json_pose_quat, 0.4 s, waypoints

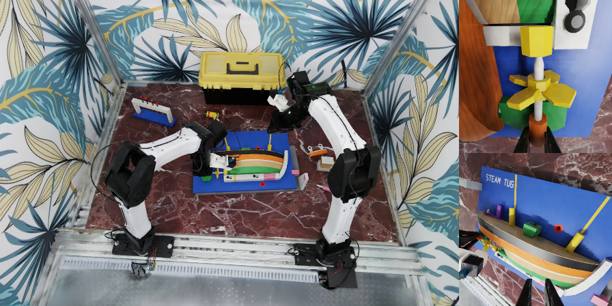R 372 -111 186, 5 48 -88, 36 -83 -43, 12. L 258 124 64, 0 3 -100, -100 -8 0, 13. Camera -179 10 979, 50 2 -87, 5 -100 1
{"right": {"position": [0.372, -0.111, 0.186], "rotation": [0.239, -0.953, -0.171, -0.070], "gripper": 0.012}, "left": {"position": [0.258, 0.124, 0.064], "rotation": [0.011, -0.736, 0.677, 0.010], "gripper": 0.013}}

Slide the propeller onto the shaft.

{"right": {"rotation": [0.239, -0.953, -0.171, -0.071], "gripper": 0.011}, "left": {"position": [0.260, 0.113, 0.067], "rotation": [0.010, -0.740, 0.672, 0.012], "gripper": 0.000}}
